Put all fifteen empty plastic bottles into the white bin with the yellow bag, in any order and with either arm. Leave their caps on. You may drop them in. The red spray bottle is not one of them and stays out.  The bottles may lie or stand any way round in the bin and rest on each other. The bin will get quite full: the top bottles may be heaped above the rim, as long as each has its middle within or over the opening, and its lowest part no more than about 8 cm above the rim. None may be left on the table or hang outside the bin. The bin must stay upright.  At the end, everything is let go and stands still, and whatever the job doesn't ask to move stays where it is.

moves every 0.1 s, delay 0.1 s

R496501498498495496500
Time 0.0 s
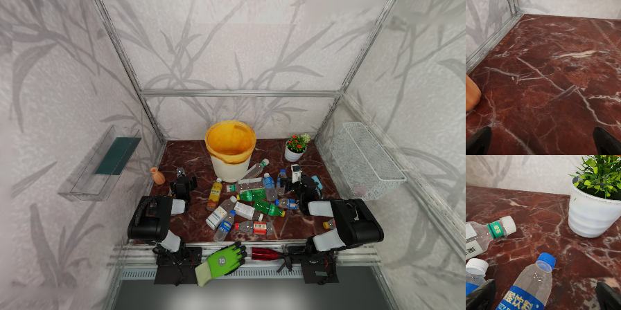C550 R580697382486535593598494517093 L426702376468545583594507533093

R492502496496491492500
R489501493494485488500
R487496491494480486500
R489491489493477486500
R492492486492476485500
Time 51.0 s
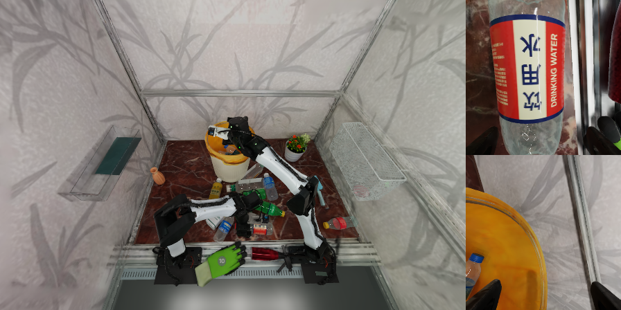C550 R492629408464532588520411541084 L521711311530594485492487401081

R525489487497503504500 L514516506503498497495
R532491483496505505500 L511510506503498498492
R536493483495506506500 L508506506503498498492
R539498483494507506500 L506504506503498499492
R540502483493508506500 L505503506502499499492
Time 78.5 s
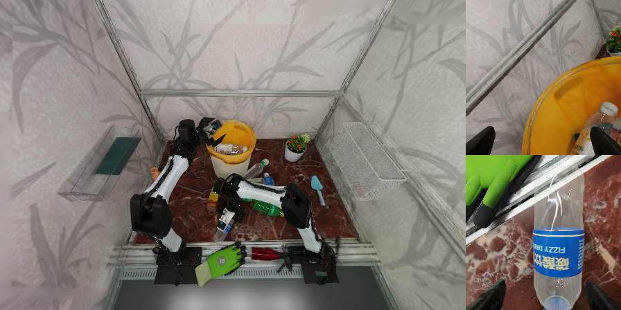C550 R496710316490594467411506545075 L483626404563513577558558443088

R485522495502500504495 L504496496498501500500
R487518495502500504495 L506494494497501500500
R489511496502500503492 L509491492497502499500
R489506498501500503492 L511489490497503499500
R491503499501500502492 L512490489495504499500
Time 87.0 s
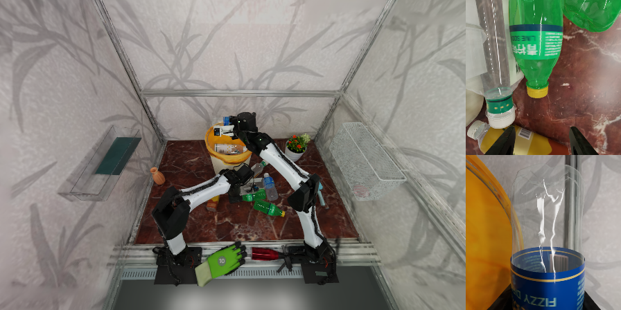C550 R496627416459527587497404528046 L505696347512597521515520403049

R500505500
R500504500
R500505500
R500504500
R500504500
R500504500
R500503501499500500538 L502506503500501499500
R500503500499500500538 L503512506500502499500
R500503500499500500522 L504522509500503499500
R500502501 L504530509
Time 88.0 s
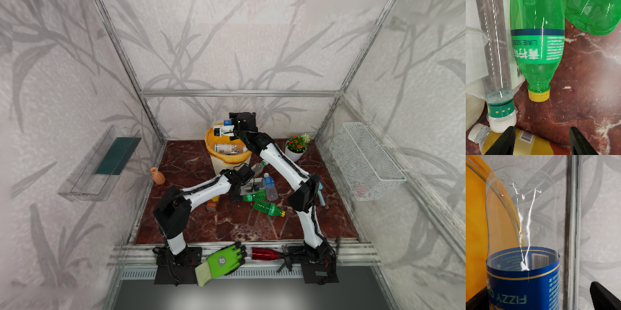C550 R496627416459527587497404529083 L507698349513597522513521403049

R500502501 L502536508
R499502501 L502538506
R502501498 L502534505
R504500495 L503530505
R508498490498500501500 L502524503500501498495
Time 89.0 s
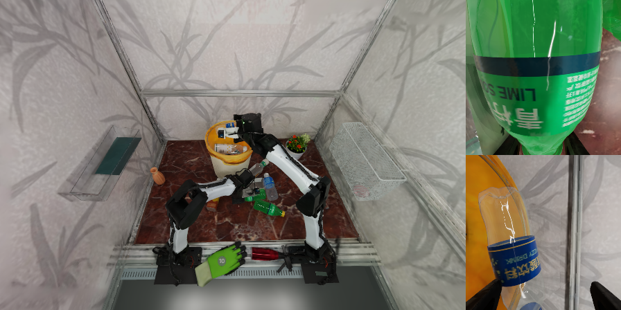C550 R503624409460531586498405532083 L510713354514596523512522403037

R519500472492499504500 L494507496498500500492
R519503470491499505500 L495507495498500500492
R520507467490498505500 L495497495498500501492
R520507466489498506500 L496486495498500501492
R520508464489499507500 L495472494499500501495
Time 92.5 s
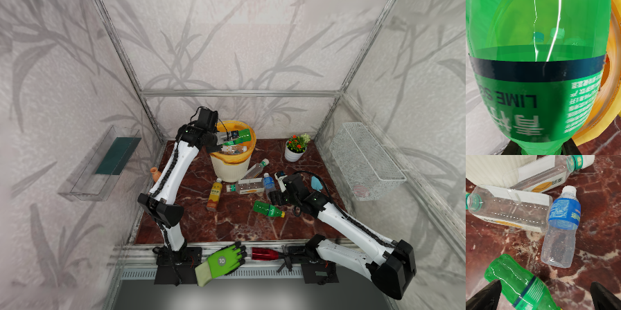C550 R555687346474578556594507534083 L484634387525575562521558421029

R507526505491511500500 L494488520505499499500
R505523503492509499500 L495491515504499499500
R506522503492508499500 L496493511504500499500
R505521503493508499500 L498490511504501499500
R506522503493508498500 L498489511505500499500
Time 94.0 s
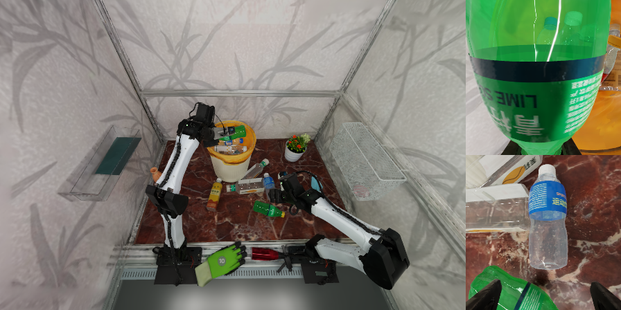C550 R558695348481583552598513514083 L479636397522575563520560422029

R502513499496500496500 L501488502504500498500
R502511498497500497500 L501490502503500498500
R502507499498500498500 L501493502502500498500
R501502499 L501493501
L501497501
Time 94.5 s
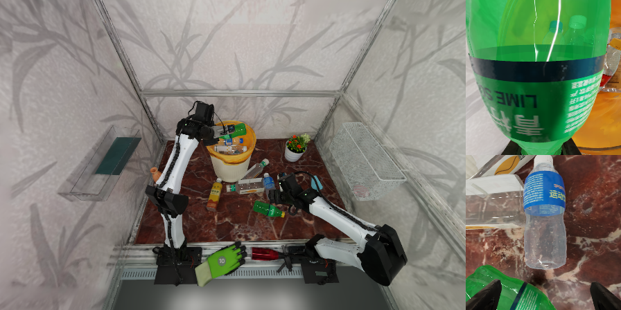C550 R559698347484586549599511513083 L479633398523573565521561424029

hold
hold
hold
R499505505500498499500 L501500501500499500538
R498510509500497499500 L501501501500499500538
R496517515500496499500 L500501501500499500522
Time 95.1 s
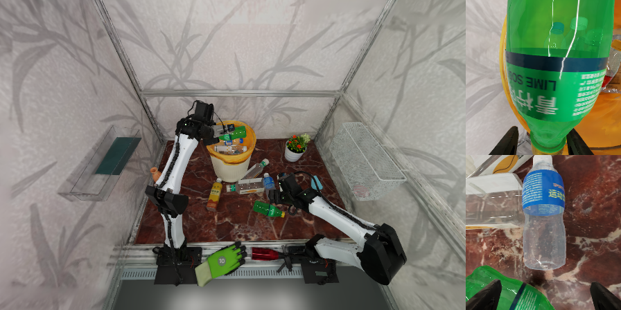C550 R559700348485586548599510513083 L479633398523572565521562424066

R494522518501496499500
R492526519501496500500
R490526519502496502500
R490522519503497503500 L502499498501501500500
R490518518503497503500 L504496496501501499500
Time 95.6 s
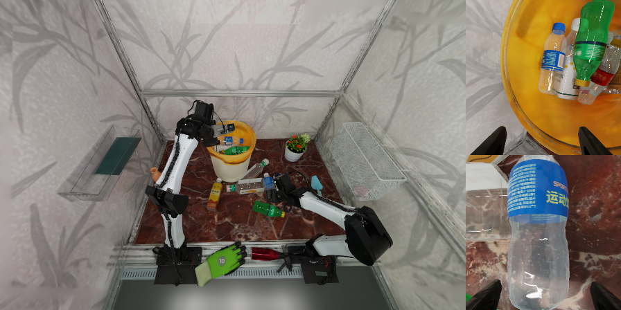C550 R558711354487588547599507514083 L479633398523572565522562424066

R490513515503497503495 L506493492501502498500
R492510512503497503495 L509488487501503497500
R494505507502498503492 L513485481501505496500
R495502504501498503492 L516482476502506495500
R496501501500498502492 L517481470501507495500
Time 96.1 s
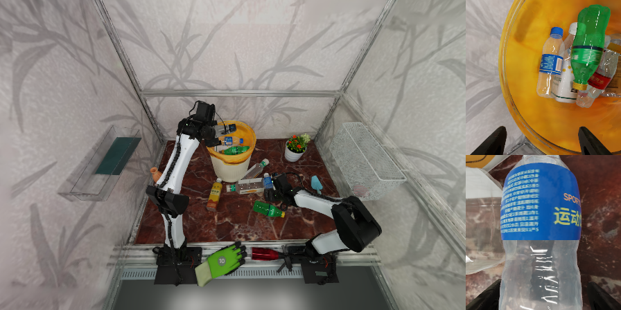C550 R556715358486586549599507515073 L483633397526572564521561423066

R497501500500498502492 L517480466501508495500
R497502499499498502492 L518482464500508495500
R497502499499498502492 L518488463499509495500
R498502498499498501492 L519494462497509495500
R499502498499499501492 L520496462497510496500
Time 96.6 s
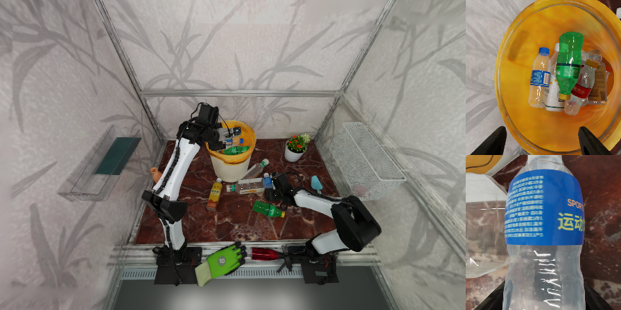C550 R556715359484586549598509516059 L490631387535572560517559421066

R500493497500499500492 L521496462497510495500
R501484497500500500492 L522498462497511495500
R502470495500500500492 L521500462496511496500
R502457495500500500492 L522501463496511496500
R500445499503499501506 L522504464496511496500
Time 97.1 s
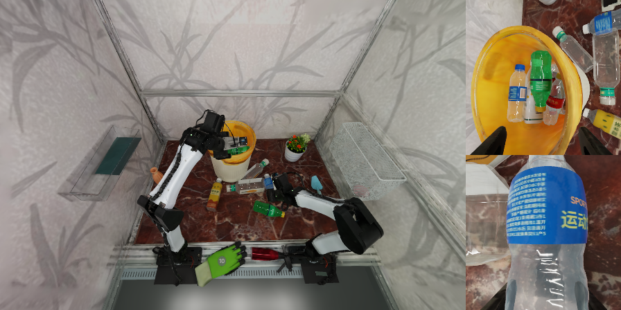C550 R556711357484587547598509516054 L499634375543574551508553416066

R499443500503498501500 L521507463495511496500
R501447498503497500500 L520508464495511496500
R502449498503497499500 L520507466496511495500
R502449499504496499500 L520509467495511496513
R501447501506495500500 L520510467495511496513
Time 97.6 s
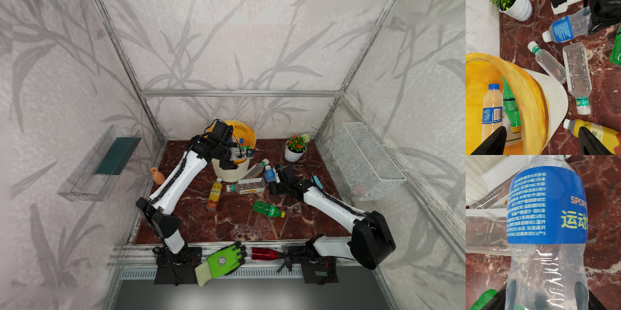C550 R555692359481583552597509520054 L507641364550578538498545411072

R500446503507493500500 L520512469495511496508
R500445503509492500500 L519514469494510497500
R498444505510491499500 L517514471494510497500
R497443505511490499500 L517514472494509497500
R496443506512489498500 L515517473493509497500
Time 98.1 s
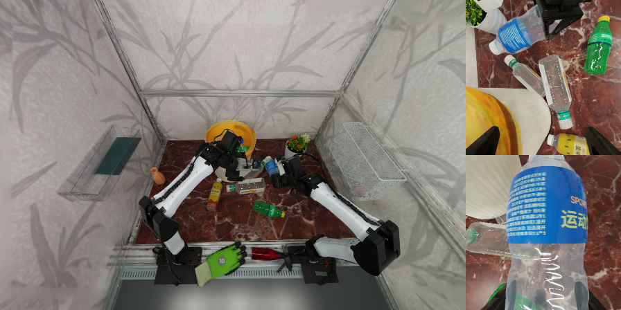C550 R554675362476578557595507530054 L515651355553581526488537408079

R496443506513488498500 L515517473493508497500
R494443507514487497500 L514518475493508497500
R492442508515486496500 L514518476493508498500
R488443510516484495500 L513520479492507498500
R485447513515483493500 L513522480492507499500
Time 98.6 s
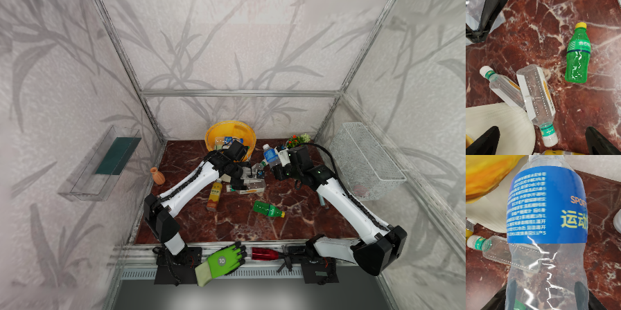C550 R551656367469569565589497545054 L521660349555582515481530406079

R480454515514482491500 L513528482491506500500
R476458516514481490500 L512531483490506501500
R472461516514479489500 L511533484490505501500
R469461517515478489500 L510532485490505501500
R464463517515477489500 L509530485491505501500
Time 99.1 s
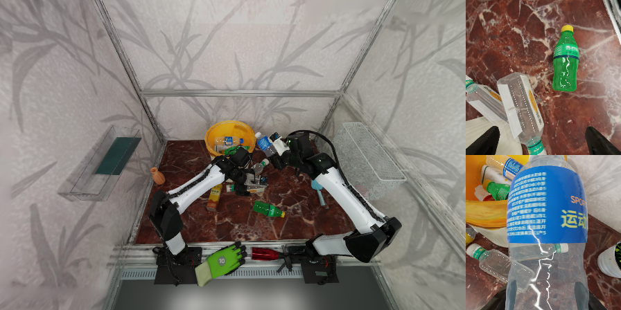C550 R544643376463563568576479562054 L525671345555584505477521405079

R462465516515477488500 L509529486491505501500
R461469516515478488500 L508529487491504501500
R460471516516478488500 L507529487490504502500
R460474517515479489500 L506529488490503502500
R459475517515480489500 L505528488491503502500
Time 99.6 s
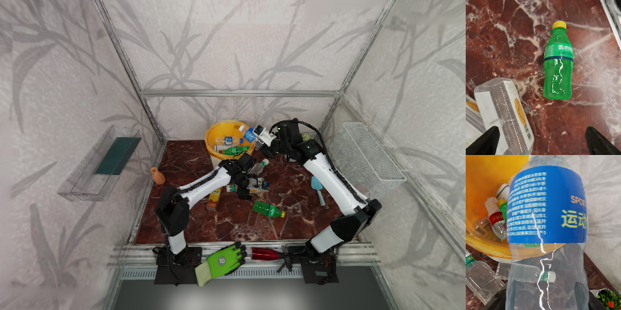C550 R530636387454559566553458574054 L528681344553585498475513404079

R458478518515481490500 L503527487491503502500
R460482515514482491500 L502524488492503502500
R471485508510486494500 L501518488493503501500
R474487506509488495500 L501516488493502501500
R477487504508490496500 L500514488493502501500
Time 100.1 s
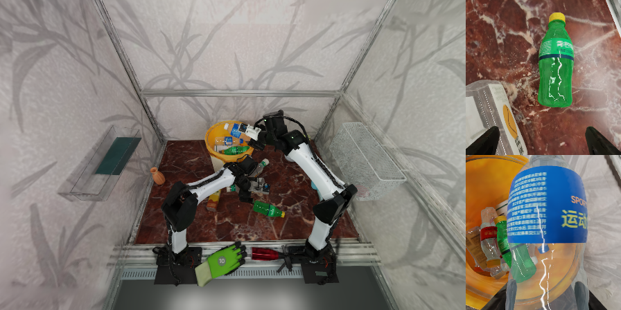C550 R518634396449557564532443576054 L529689344552585494474509404079

R475486504508490497500 L500514488493502501500
R480488501506492498500 L499513487493503502500
R483490500505493498500 L498513487493503502500
R485490498505493498500 L498513488493503502500
R485489498505493499500 L498512488494502501500
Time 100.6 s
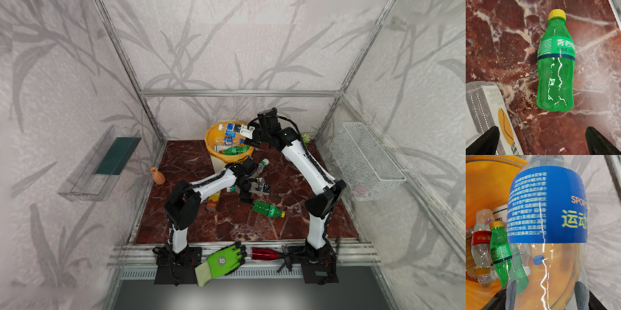C550 R512635400447556564522437574054 L530692344551586492474506404079

R486490496504494500500 L498510488494502501500
R487490496503495500500 L498509488494502501500
R487490497503495500500 L498508488494502501500
R486490498503495501500 L497509488494502502500
R486492497503496501500 L497509488494502502500
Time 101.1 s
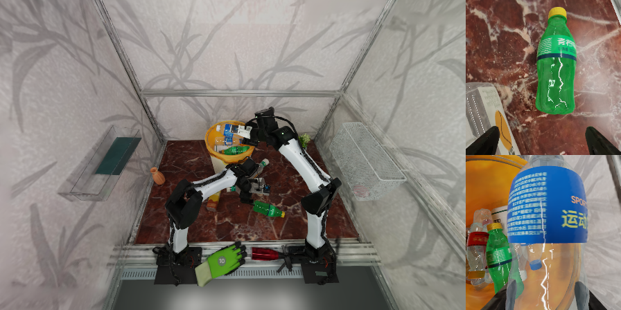C550 R509635401446556563517434574054 L530694344551585491475505403079

R488492495502496501500 L497508488494503502500
R490489494502497502500 L497507488494503501500
R492486494503498502500 L497506488495503501500
R493485494502498503500 L497504488495503501500
R493486494502498503500 L497504488495503501500
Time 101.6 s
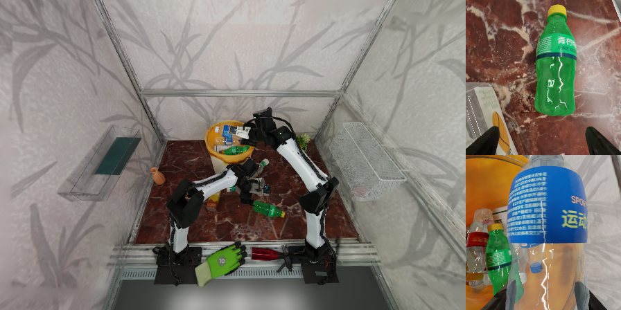C550 R508637402446557562514434574054 L531695344551585490474504403079

R493486494502498503500 L496505489496502501500
R494489494502499502500 L496505490496502502500
R496492496 L496504493497502502500
R498495498 L498501496
R501495500
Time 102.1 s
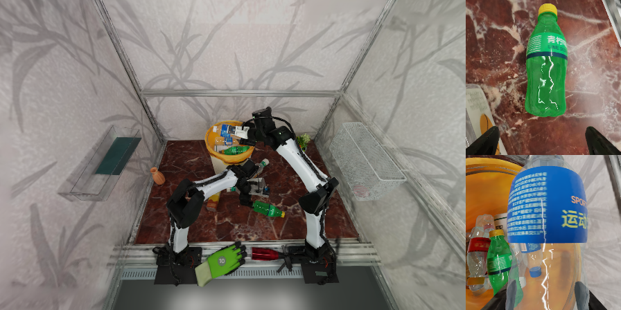C550 R506634400444555562514433573054 L530696341550586485473500404079

R502498500
hold
L501499501
L501499502
L501498502
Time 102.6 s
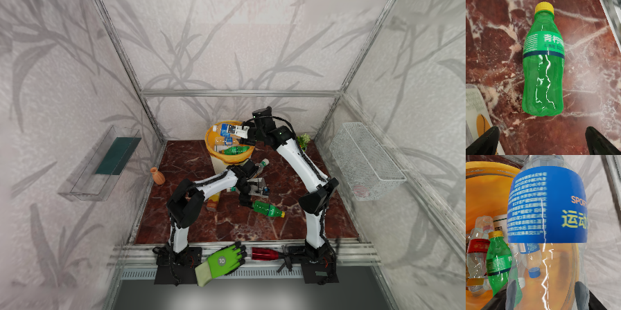C550 R506634400444555562514433573054 L529696341549586485472499404079

L501498501
L501498502
L501498502
L501498502
R501499500500500500538 L506503500
R501499500500500500538 L510509498501501500500
R501499500500500500522 L516518496
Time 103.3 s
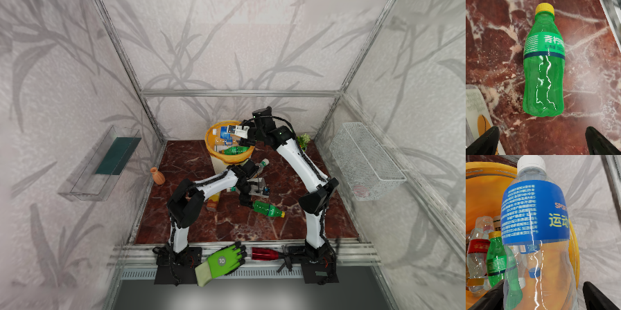C550 R506634400444555562515433573090 L530697340549586484471499404079

L520524497
L520527499
L519530500502498499500
R503497499 L515529500502497499500
R505494497 L513528500502497500500
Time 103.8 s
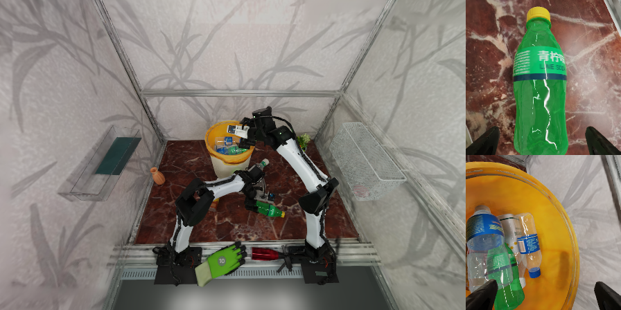C550 R506634400444555562515433573091 L538706338549585482468499405079

R508491494500499501500 L510523501502497500495
R510488490 L508519503502497500495
R514486487 L504514503502497500492
R517488485500497501500 L500510503502496501492
R519493485499497500500 L498508503502497501492
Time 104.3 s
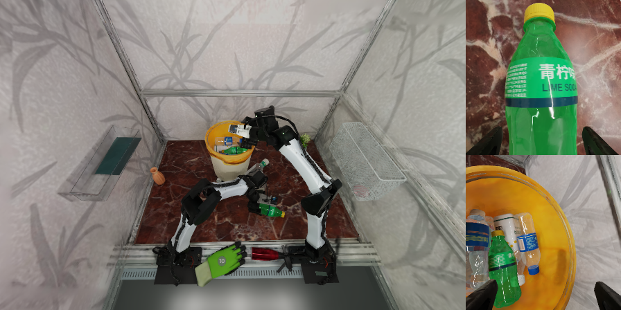C550 R509630397443554562516433572091 L542711337550585483468500405069

R518497485498496499500 L497507503502497502492
R518501484497496498500 L497506502501497502492
R518504483496495497500 L497506502501497502492
R520508482496495496500 L497505501501498501492
R520510482495495496500 L498504501501499501492
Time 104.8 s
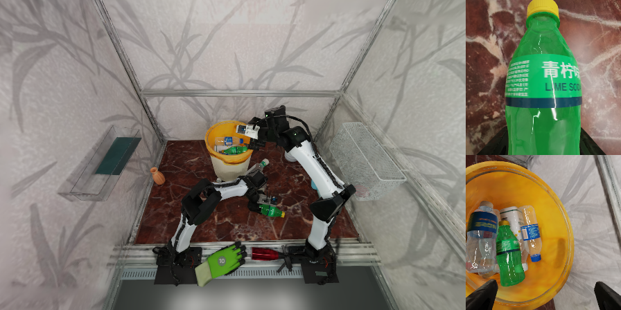C550 R517628392443555561514434574091 L541713337550585485470500405055

R520514482494495496500 L498493502501499500492
R519516482494495496500 L498483502501499500492
R519521483493494495500 L496469502501499500495
R519524483493494495500 L494456503501498500495
R518526484492494495500 L490443505502498499506
